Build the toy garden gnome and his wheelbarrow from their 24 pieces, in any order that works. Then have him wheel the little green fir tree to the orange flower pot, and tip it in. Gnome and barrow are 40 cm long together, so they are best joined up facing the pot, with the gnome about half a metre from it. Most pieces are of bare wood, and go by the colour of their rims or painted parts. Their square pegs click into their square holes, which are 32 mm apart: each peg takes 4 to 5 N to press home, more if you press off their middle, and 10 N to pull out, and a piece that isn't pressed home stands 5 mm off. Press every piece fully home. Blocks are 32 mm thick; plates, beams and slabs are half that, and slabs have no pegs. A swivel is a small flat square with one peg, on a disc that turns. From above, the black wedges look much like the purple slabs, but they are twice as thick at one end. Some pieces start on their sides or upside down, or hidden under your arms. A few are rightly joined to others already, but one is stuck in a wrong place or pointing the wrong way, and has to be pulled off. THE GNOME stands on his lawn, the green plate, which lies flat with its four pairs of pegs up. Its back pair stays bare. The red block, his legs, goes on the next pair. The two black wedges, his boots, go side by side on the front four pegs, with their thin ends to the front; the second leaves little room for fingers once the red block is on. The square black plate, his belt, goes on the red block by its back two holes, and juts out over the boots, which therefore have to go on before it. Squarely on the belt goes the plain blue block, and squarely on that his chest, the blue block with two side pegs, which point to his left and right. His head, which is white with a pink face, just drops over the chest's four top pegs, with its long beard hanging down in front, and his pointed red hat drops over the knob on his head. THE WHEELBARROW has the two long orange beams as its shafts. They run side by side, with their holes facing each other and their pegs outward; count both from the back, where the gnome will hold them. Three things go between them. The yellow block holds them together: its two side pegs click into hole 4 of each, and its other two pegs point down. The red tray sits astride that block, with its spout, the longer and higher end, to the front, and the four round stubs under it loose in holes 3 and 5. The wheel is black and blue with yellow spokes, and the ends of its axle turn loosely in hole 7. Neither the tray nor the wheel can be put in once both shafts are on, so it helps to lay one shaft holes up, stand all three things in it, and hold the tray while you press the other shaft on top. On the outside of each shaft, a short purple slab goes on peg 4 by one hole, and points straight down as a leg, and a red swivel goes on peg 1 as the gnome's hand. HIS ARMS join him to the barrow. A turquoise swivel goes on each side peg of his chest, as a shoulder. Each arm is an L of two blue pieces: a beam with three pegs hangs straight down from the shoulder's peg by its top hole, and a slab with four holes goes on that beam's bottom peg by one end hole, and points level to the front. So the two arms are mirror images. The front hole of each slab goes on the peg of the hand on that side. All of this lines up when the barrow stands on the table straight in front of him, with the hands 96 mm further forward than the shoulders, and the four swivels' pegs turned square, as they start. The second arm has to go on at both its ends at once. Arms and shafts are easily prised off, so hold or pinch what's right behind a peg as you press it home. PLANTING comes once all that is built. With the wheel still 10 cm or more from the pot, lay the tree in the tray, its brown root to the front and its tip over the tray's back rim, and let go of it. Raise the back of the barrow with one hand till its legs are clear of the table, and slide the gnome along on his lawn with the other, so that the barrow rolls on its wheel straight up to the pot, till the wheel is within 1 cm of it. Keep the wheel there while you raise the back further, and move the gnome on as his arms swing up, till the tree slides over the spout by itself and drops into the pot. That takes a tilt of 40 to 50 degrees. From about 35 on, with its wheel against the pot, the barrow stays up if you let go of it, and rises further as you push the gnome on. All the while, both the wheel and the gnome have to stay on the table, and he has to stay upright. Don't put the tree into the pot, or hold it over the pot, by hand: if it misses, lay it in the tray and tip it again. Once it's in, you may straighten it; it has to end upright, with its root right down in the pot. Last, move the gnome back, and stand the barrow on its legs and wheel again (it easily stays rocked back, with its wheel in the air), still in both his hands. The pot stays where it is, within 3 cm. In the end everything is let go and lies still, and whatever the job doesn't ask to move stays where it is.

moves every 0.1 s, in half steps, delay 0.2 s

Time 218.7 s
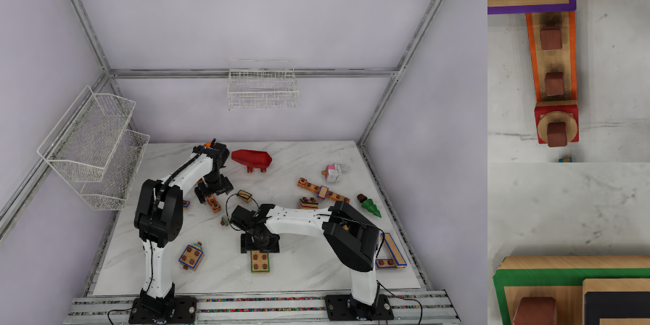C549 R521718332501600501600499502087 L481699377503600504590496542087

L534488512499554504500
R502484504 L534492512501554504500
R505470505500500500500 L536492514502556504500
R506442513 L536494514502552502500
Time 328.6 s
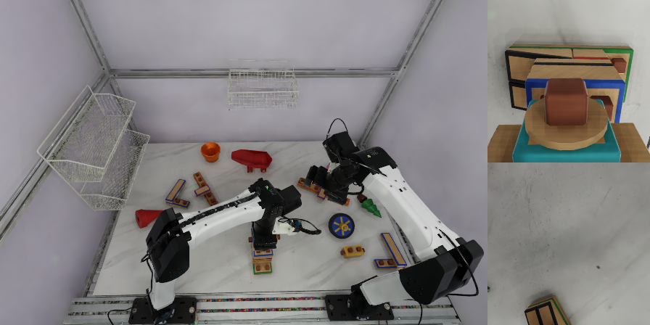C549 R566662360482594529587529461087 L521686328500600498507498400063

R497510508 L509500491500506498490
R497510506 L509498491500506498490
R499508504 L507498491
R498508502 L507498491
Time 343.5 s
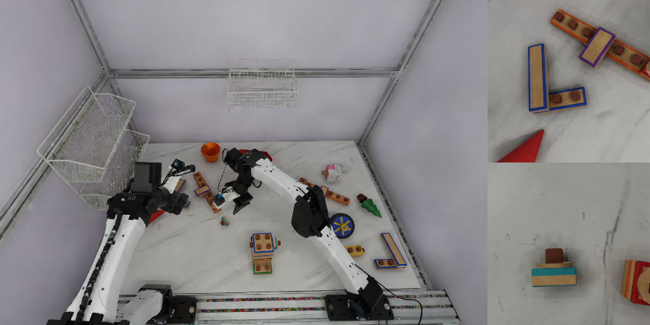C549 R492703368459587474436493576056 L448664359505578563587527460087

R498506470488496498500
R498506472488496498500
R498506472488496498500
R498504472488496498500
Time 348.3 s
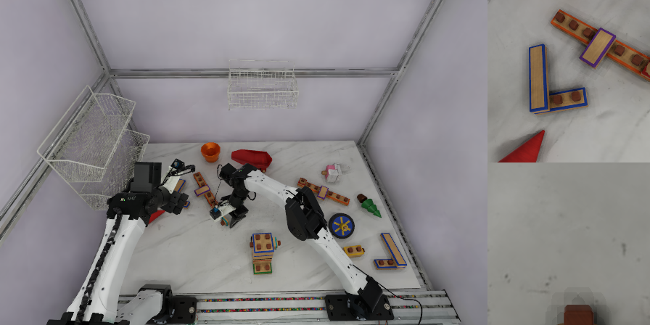C549 R489718360461586466433499574056 L448663359505578563587527460087

R501494504
R501494504
R501494504
R501494504
R501494504
R501494504
R501494504
R501496504
R501496504
R501494504
R501494504
R501494504
R501494504
R501494504
R501494504
R501494504
R501494504
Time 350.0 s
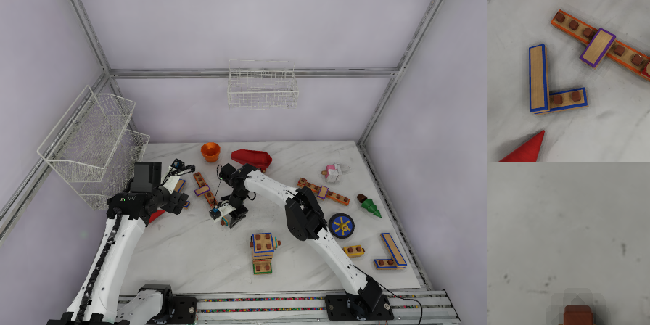C549 R489718360462586466433499574056 L448663359505578563587527460087

R501494504
R501494504
R501496504
R500496502
R500494502
R500494502
R500496502
R500496502
R500496500
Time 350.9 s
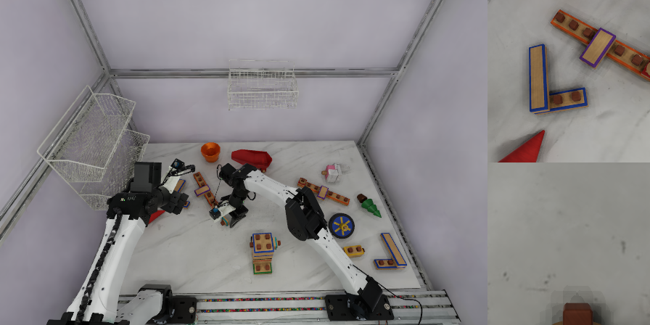C549 R489718361462587467433499574056 L448663359505578563587527460087

R500496500
R500496500
R500496500
R500496500
R500496500
R500496500
R500496500
R498496500
R498496500
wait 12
R500498500500500500460
R500498500500500500460
R500498500500500500464
R500498500500500500471
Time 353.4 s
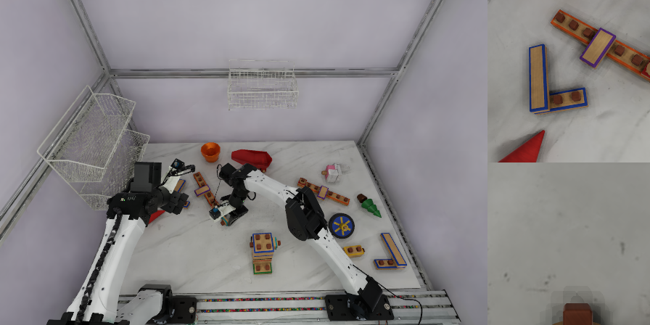C549 R489718361462586467433499574034 L448663359505578563587527460087

R500498500500500500471
R500498500500500500471
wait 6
R500486500
R500472502
R505446509502504502490
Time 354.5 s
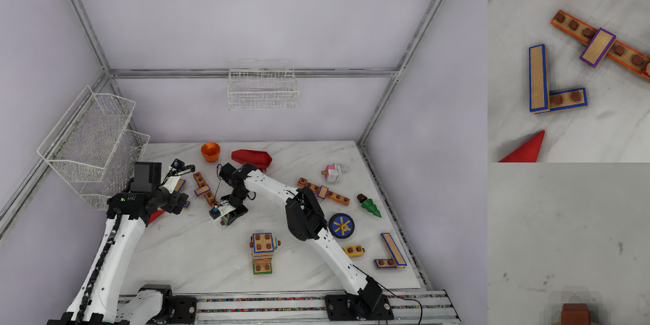C549 R489717361462586467433499574030 L448663359505578563587527460087

R512436515502508504490
R515448510500508500490
R524444529505516507490 L527500509495508491468
R532446542509524511490 L553500517488518483468
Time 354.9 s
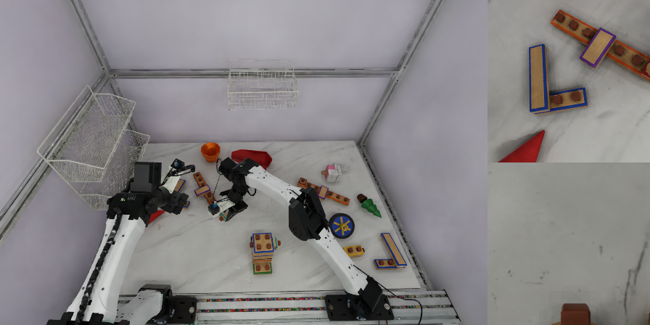C549 R488709362459586470434495575030 L448663359505578563587527460087

R532456542509524511490 L561502518485520480484
R531452552514528518490 L576510514479524475500
R529458555519530522490 L586516507474526469500
R525478541512524517490 L575514502478522473500
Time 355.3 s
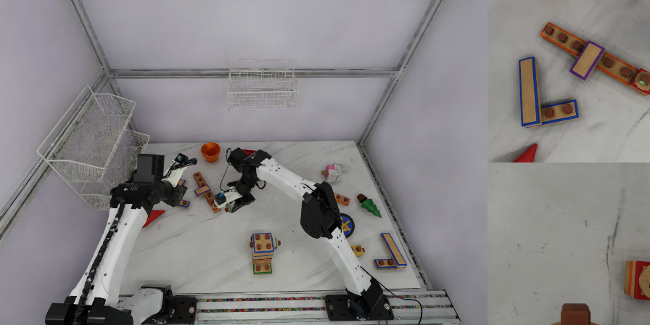C549 R494698366453585477442490581030 L452662364512579560586522454055

R528468545517526522490 L581514500476524471500
R534464546521528525490 L588514497472526467500
R532478532516524518490 L576508496476522471500
R537466536521526523490 L580512494472522469500
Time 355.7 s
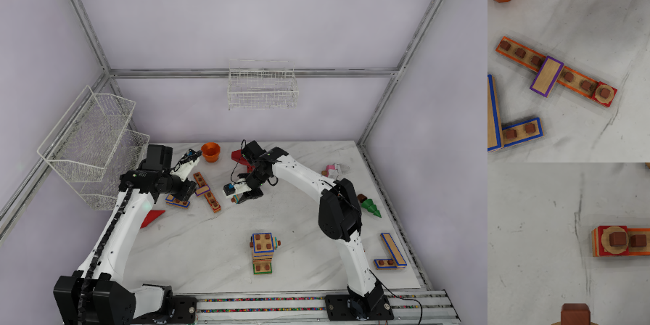C549 R501691371444582489454480587030 L462663367527582551582508444055

R541464535523528525490 L587514489470522468500
R537482523517524520490 L577508490474520471500
R542474525521526523490 L581512488470520470500
R547472522524528527490 L583510483468520468500
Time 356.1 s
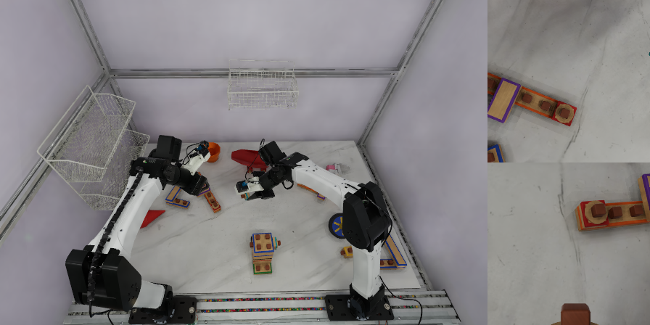C549 R510686372437577502468471590030 L473664370542582539576492436055

R542484513519522522490 L573506485470518472500
R546478514521524523490 L576510482468520470500
R548478512526526527490 L580508480466520468500
R547490502519522522490 L574506478468518472500
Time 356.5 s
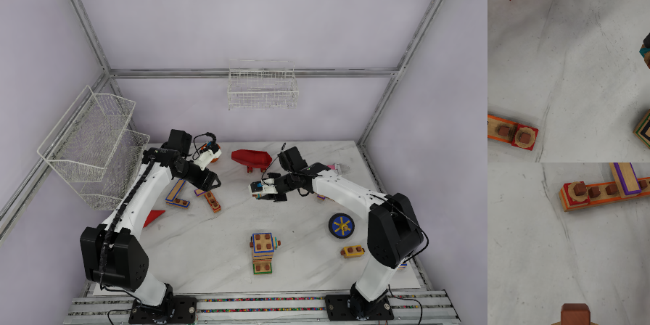C549 R520682372431570516482461591030 L482665371554579527569476432055

R550488500523524523490 L576508476466518470500
R550484498526524527490 L575506474464518468500
R549494492523522523490 L570504477466516472500
R527490507518516518490 L578504476460518469500
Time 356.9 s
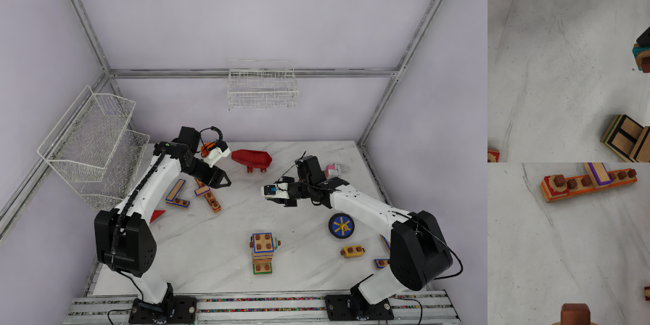C549 R530681367427560532499452588030 L493665372566574513559459430055

R503486522516508512490 L585504473455520465500
R495494523509506509490 L593504474451520462500
R498504516505504505490 L591506470449520462500
R500508514504504503490 L568502467458516471500
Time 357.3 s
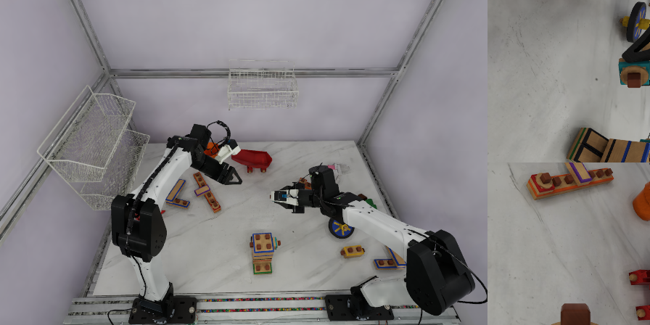C549 R534678366425554539506447585030 L503666373575566500549445432055

R502510514 L556500467465512476500
R502512514 L548500466471508481500
R502512512 L549504470476506485500
R502512512 L545508476478506487500
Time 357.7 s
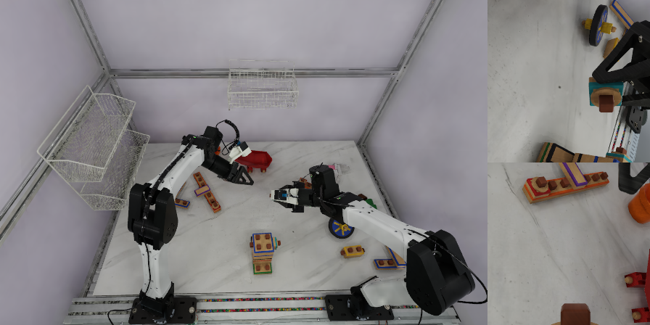C549 R534678367425553539507447584030 L512668372581556486537431439055

R502514512 L540514479478506489500
R502514512 L532518480479504491500
R502514512 L526516481481504492500
R502514512 L525516479483504492500
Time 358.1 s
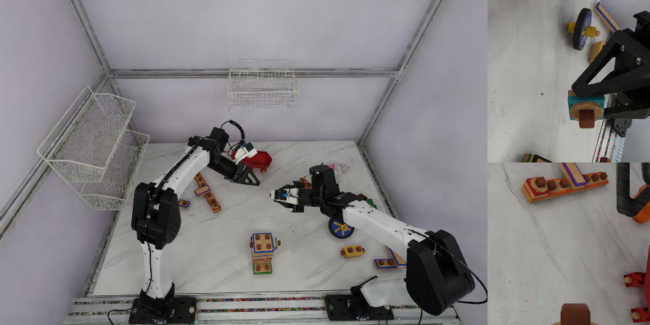C549 R534677367424552539507447584030 L518668371583552482533426441055

R502514512 L525518477483504494500
R499512510 L525522475483504494500
R499510510 L521520475483504496500
R501508508 L515518478483504496500
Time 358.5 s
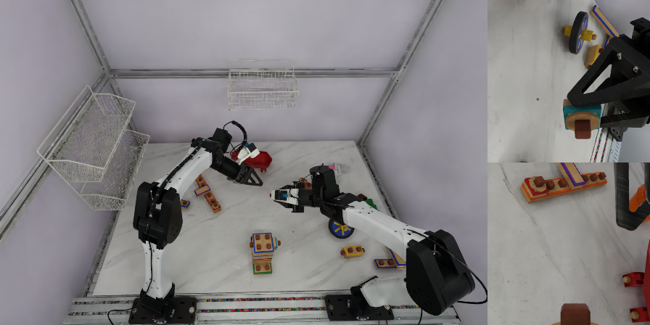C549 R534678367424552540507446584030 L520668371584551482532425442055

R501508506 L511514478485504496500
R501510504 L509514479485504496500
R501510504 L509514477485504496500
R502510504 L509514477485506496500
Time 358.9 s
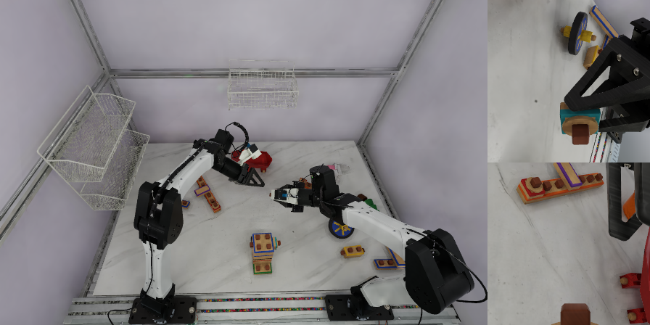C549 R534678368424551541508445583030 L521669371584550482532425442055

R502510504 L509512477485506496500
R502510504 L509510477485506496500
R501510504 L509512477485506496500
R501510504 L507512477485506496500
R502510504 L507512477485506496500
R502508504 L507512477485506496500
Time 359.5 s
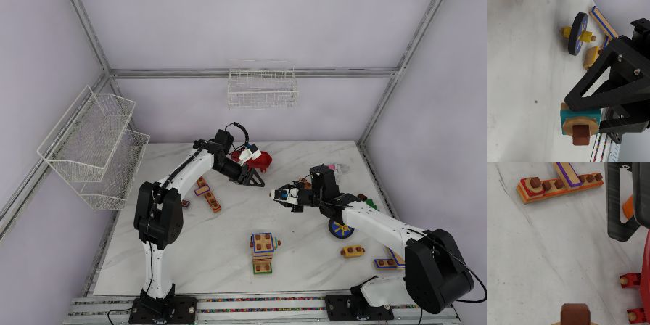C549 R534678368424551541508445583030 L521669371585550482532425442055

R502508504 L507512477486506498500
R500508502 L507512477486506498500
R500508502 L507512479488504498500
R500506502 L506510481490504497500
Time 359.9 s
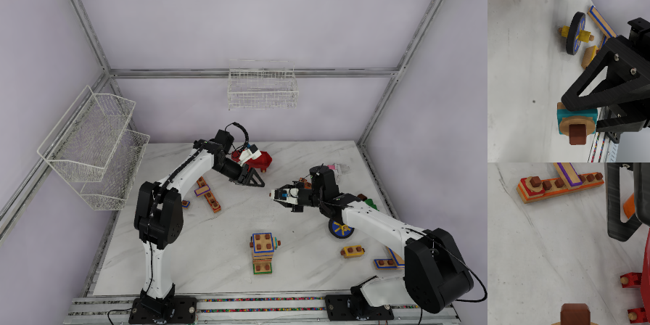C549 R534678368424551541508445583030 L521669370585549481531424443055

R501504504 L506508483490504497500
R501504504 L506508483490504497500
R500504502 L506508483492504497500
R500504502 L506508483492504499500
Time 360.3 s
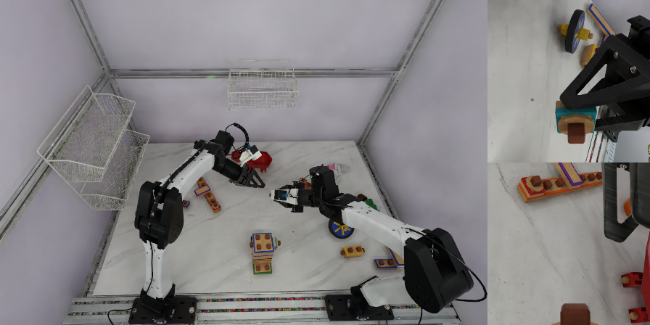C549 R534679368424551541508446583030 L522669370585549480531423444055

R500504502 L506508483492504499500
R501504504 L506508483492504499500
R500504502 L504508485492504499500
R500504502 L504508485492502499500
R502504502 L504508485492502499500
R500504502 L502508488492502499500
R500504502 L503506490492502499500
R500502502 L503506490492502499500
R500502502 L503506490494502499500
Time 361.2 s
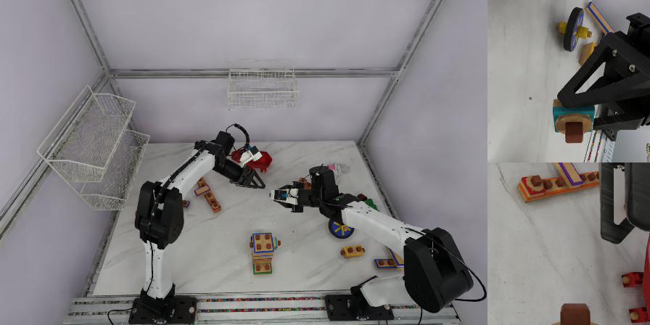C549 R534679368424551541508446584031 L522670369585549479531423444055

R500504502 L524514483494502499500
R500504502 L541520477496504499500
R500502502 L549522474
R500504502 L546518482
R500502502 L533514494
R500502502 L526514499
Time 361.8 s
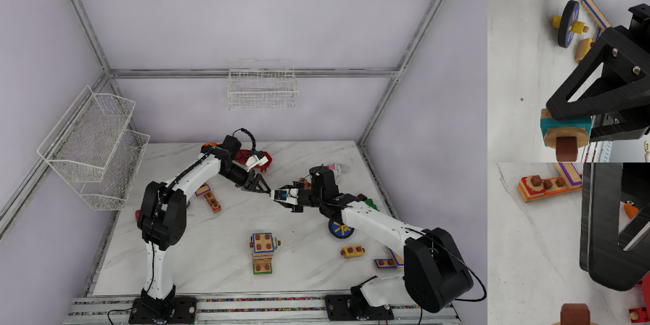C549 R534679368424551541508446584031 L528673366584548476529422445055

R500504502 L520514499
R500502502 L514512498
R500502502 L512514498
R500504502 L512516498
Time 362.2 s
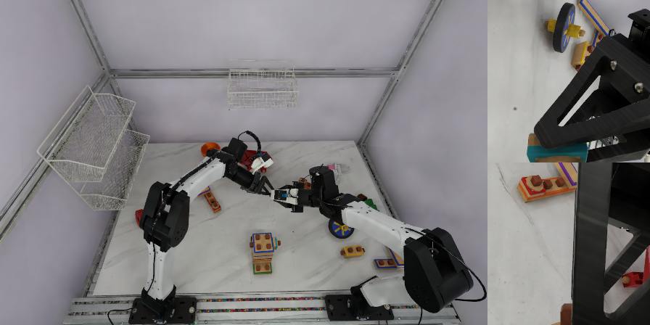C549 R534679368424551541508446584031 L532674365585547476528421445055

R500504502 L514518496
R500504502 L516518496
R500504502 L512518496
R500502502 L506516499
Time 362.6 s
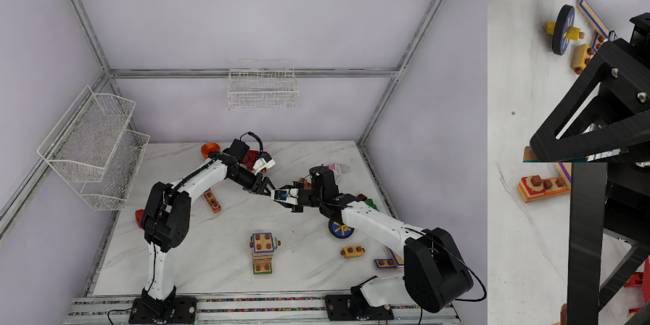C549 R534679368424551541508446584031 L534674365585547476527421444055

R502504502 L502514502
R502504502 L500514500
L500514500
L500514500
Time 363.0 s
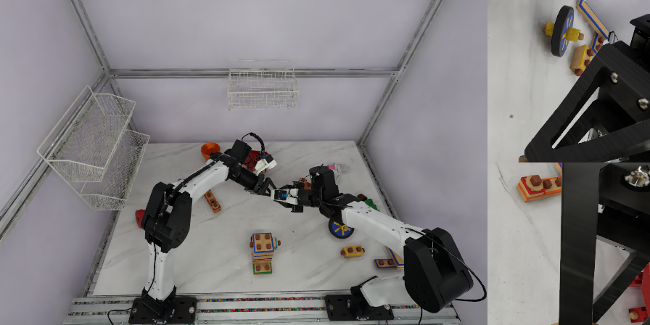C549 R534679368424551541508446583031 L535675364585547476527422444055

L500514500
L500514500
L500514500
L500514500
L500514500
L500514500
L500512498
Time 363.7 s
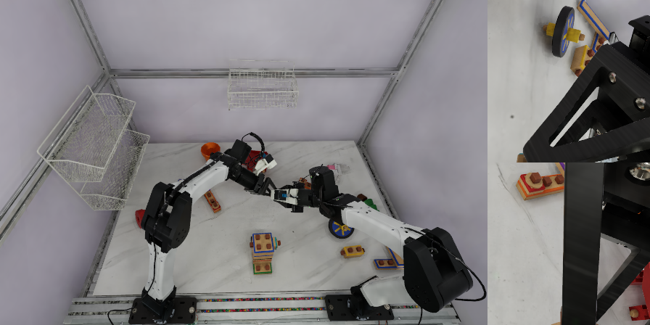C549 R534679368425551541508446584031 L535675365585547477528422444055

L500508498
L500504500
hold
hold
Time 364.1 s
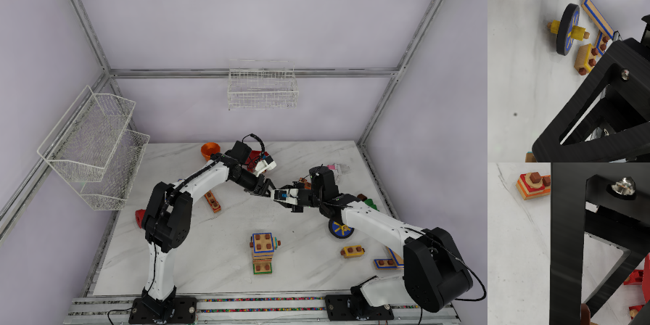C549 R534679368425551541508446583031 L535676364585548477529422445055

L502500500
L502502500
L502504500
hold
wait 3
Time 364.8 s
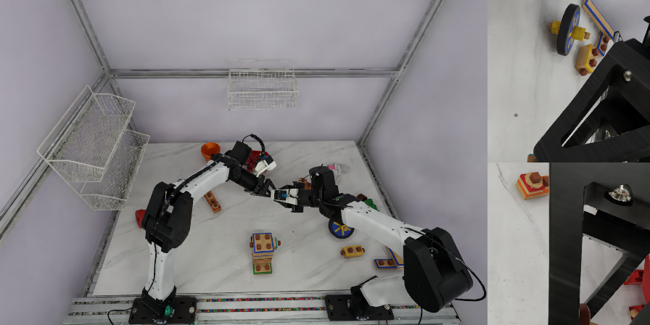C549 R534679368425551541508446583031 L535677364585548477529422445055

hold
L500500500500500500460
L500500500500500500460
L500500500500500500464
L500496498500500498471
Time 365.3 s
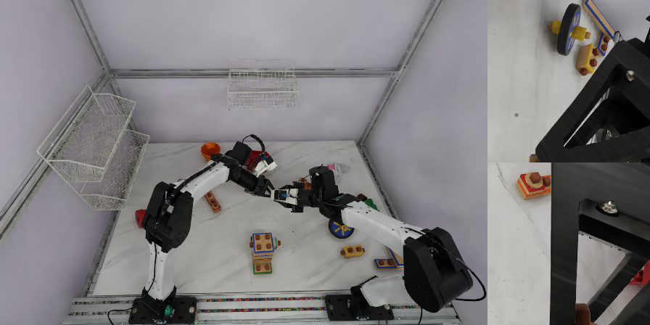C549 R534679368425551541508446583031 L535677365585548477530422445033

L500496498500500498471
L500496498500500498471
L500496498
L500494498
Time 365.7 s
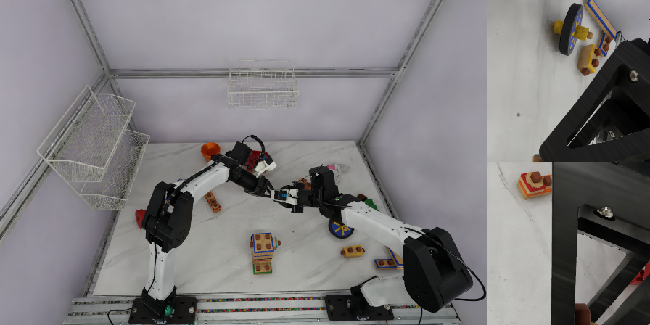C549 R534680368425552541508446584031 L535678365585548477530422445030

R498496502 L500494498
R498496502 L500494498
R500496502 L500494498
R500496502 L500494498
R500494502 L500494498
R498494502 L500492500
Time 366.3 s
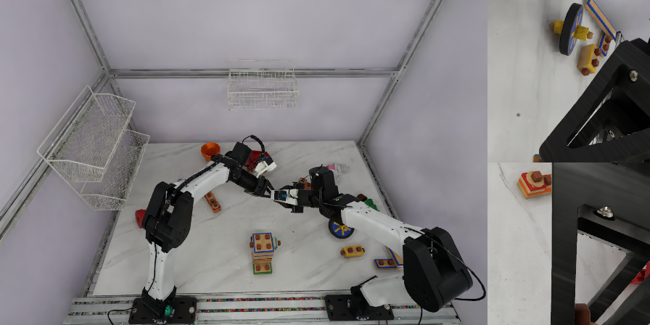C549 R534680368425552541508446584031 L535678364585548477530422445030

R498494502 L500492500
R498494502 L500492500
R498494502 L500492500
R498494502 L500492500
R498494502 L500492500
R501494504 L500492500
R500494502 L500494500
R500494502 L500494500
R498494502 L500494500
R498494502 L500494500
R498494502 L500494500
R500494502 L500494500
R500494502 L500494500
R500494502 L500494500
R498494502 L500494500
R498494502 L500494500
R498494502 L500494500
R498494502500500500526 L500494500
R498494502500500500526 L500494500
R500494502500500500523 L500494500
R500494502 L500494500
R500496502 L500494500
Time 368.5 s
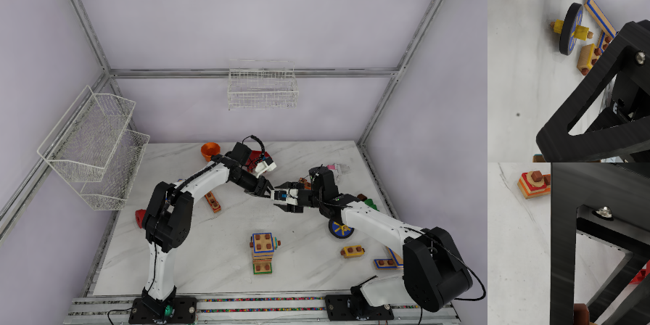C549 R534680368425552541508446584055 L535678364585548477530422446030

R498496502 L500494500
R498496500 L500494500
R498496502 L500494500
R498496502 L500494500
R500496502
R498496502
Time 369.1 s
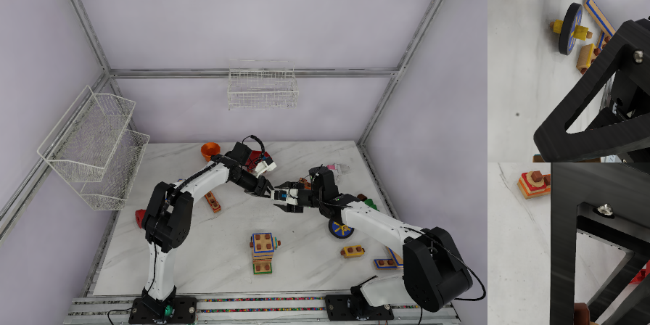C549 R534680368425552541508446584055 L535678364585548477530422445030

R498496502
R498496502
R511490495
R523486489
R541472471498498500500
R554458453
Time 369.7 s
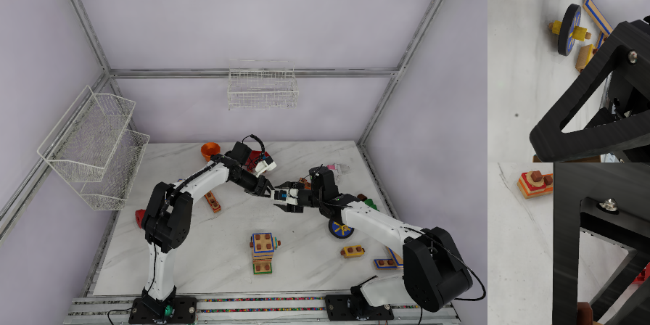C549 R535680368425552541509446584055 L535677364585548477530422445030

R551460443496492501500
R522486421480484505500 L473500491512502496490
R493514402467478508500 L445500483525504491490
R485522415467478506500 L447502481525506491490
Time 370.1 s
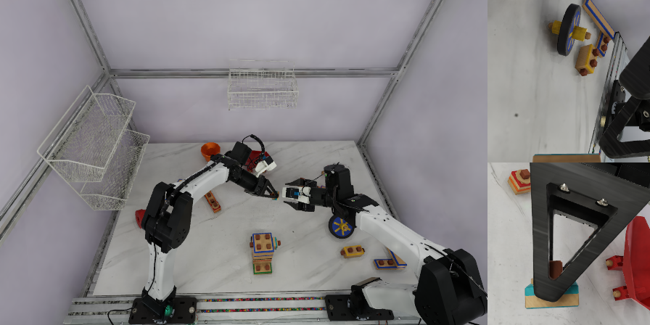C549 R543672365426550545512444582055 L535677364585548477529422445030

R480524410463480509532 L439502482533506488490
R475526402457480512532 L441506477540510485490
R472526391451478512517 L430518459545512486490
R473524386449478513500 L428516457551512485490
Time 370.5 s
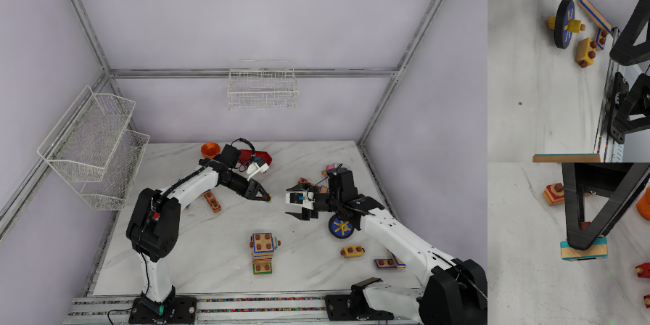C549 R542673356421552533507455589078 L526675360587546481525427436030

R483520412459484509500 L454510474541510489490
R486518409457484510500 L456516471541510489490
R488516405455484510500 L453524466543510488490
R489514417463486509500 L457530467533508492490
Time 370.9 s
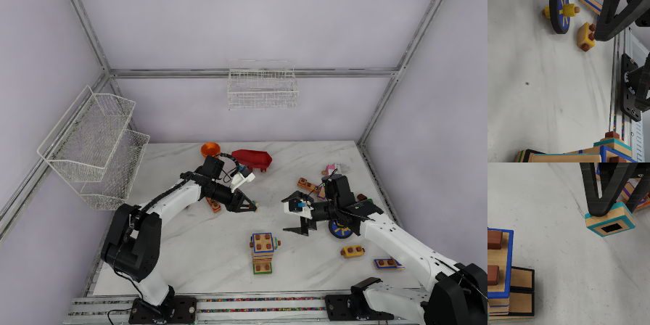C549 R538675345417553517502472596087 L516676353589544486518440422030

R488516421465486507500 L457526465537508491490
R485520427465488507500 L459526461543510490490
R488518437469490506500 L463530464533508494490
R485524447474492503500 L462532458537508493490
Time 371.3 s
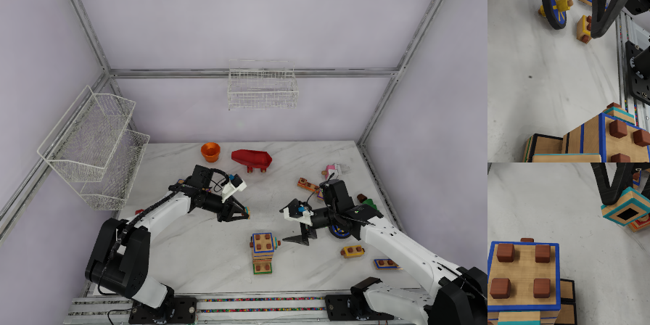C549 R536676337414551506498485599087 L509678346590542491513453413030

R480524458482494504500 L462536456541508493490
R482520466486494504500 L467538460533506494490
R491514477490496503500 L469538460534508496490
R496504486494498503500 L473536465536508495490
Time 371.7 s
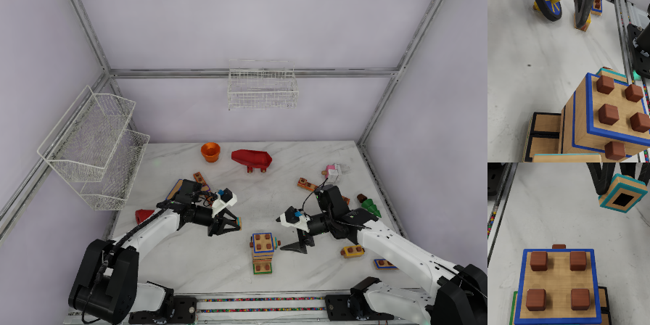C549 R533679331414551498495495600087 L502682338591541495509468406030

R498506486494496503500 L470542457532506496490
R500508486494496503500 L480532470524504497490
R500508484494496503500 L489528477522506497490
R500508484494496501500 L495528480520506497490
